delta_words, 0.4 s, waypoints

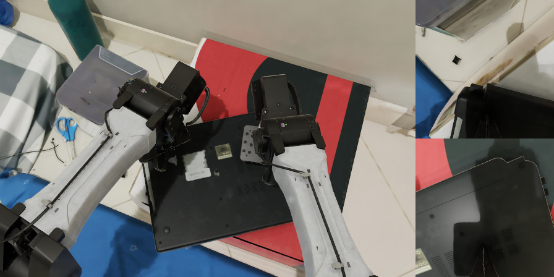R 117 706 250, 4 96 27, 99 0 -16, 0. L -103 706 263, -16 97 17, 88 6 47, 3. Camera 905, 0 93 36, 100 0 0

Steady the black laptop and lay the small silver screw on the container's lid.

R down 9 near 3 tipnear 1 L left 50 up 50 away 50 tipaway 2 cw 13 tipright 1 close 3
